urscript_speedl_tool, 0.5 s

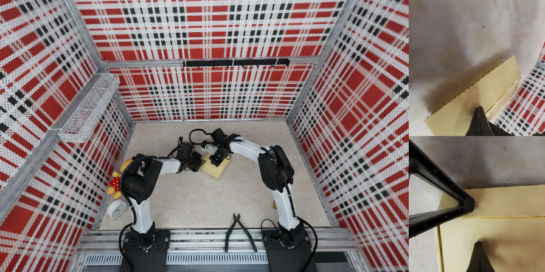R 32 828 495, -37 93 6, 56 17 81, 0. L -22 837 508, 59 68 43, 39 -71 59, 0. Camera 884, -2 77 64, 100 2 0

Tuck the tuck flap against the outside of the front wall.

speedl(in_tool([0.000, 0.000, 0.000, 0.00, 0.00, 0.00]), a=5) # right
rq_move(255) # right
speedl(in_tool([0.002, 0.000, 0.000, 0.00, 0.00, 0.00]), a=5) # left
rq_move(255) # left
